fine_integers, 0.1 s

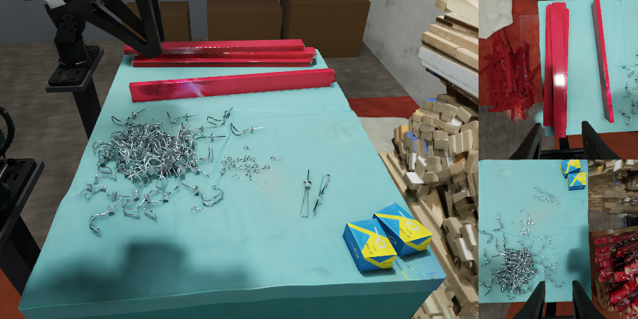R 273 -266 261, 43 -2 -90, -3 -100 0, 28. L 273 254 281, 42 -4 -91, -2 -100 3, 41. Camera 331 -604 391, 6 76 -64, 100 -7 0
27307,-26630,26119,30534,-408,6905,2752,27303,25413,28064,30301,-189,6722,4134

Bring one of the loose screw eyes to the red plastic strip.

28601,-26104,24713,29401,-2154,8729,1906,28784,23816,26338,30369,465,7348,4006
